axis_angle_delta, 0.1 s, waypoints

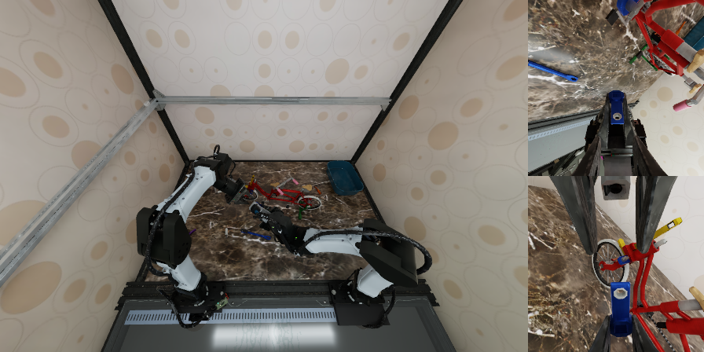R 302 60 152, 83 45 -33, 56 -63 53, 20. L 310 115 205, -7 -68 -73, 56 -63 54, 29. Camera -55 63 793, 65 -1 -76, -1 -100 1

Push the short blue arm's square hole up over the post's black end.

right position: 0.0 0.0 0.0; rotation: -0.76 0.25 0.60 0.9; gripper: 0.0
left position: -0.1 -1.6 -1.6; rotation: 0.54 0.69 -0.48 0.2; gripper: 2.9
